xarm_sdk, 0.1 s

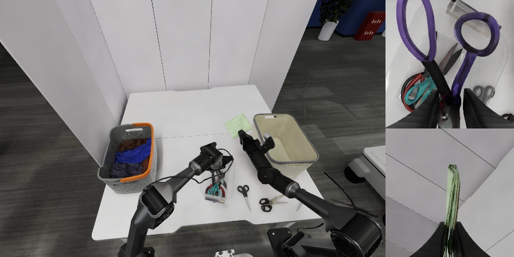R 404 -172 354, 98 19 -3, 7 -50 -86, 6. L 337 -59 193, 29 -21 -94, 13 -96 25, 23. Camera -94 70 936, 69 -3 -73, -7 -100 -3
right.set_servo_cartesian([404.4, -172.3, 354.4, -92.0, -30.4, -78.2])
right.set_gripper_position(53)
left.set_servo_cartesian([336.6, -59.4, 193.2, 165.0, -14.5, 11.7])
left.set_gripper_position(200)

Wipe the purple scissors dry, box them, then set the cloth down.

right.set_servo_cartesian([404.3, -172.1, 354.3, -92.0, -30.3, -78.3])
right.set_gripper_position(0)
left.set_servo_cartesian([338.1, -77.8, 184.4, 168.6, -18.5, 2.8])
left.set_gripper_position(0)
